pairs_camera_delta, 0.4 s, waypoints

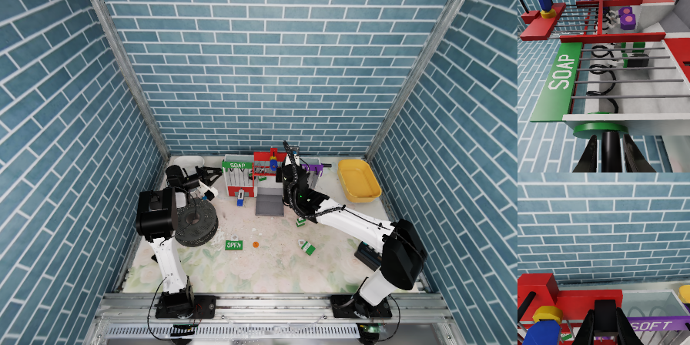R 113 -45 806, 4 -66 75, 100 4 -2, 20. L -173 0 938, 90 -33 29, -1 64 77, 25. Camera 893, 1 -64 -77

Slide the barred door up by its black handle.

R: position x=+3 y=-36 z=-48 rotation rx=+3.3 ry=-0.2 rz=-0.5 grip=-20 | L: position x=+0 y=+0 z=+0 grip=-1
